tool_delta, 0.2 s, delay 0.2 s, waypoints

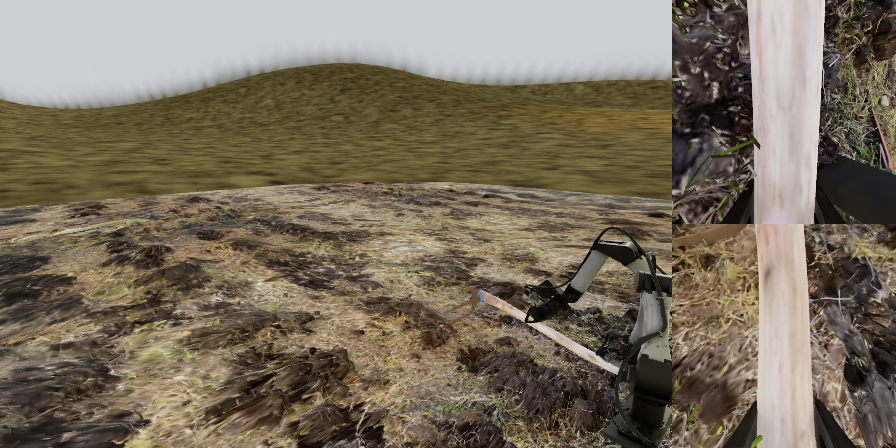R 863 767 1594, -30 73 62, 91 1 42, 35. L 1037 797 1201, 47 70 53, 67 -68 31, 35. Camera 876, 0 20 98, 100 0 0

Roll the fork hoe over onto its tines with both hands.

R535465473498512481465 L511526506491506493497
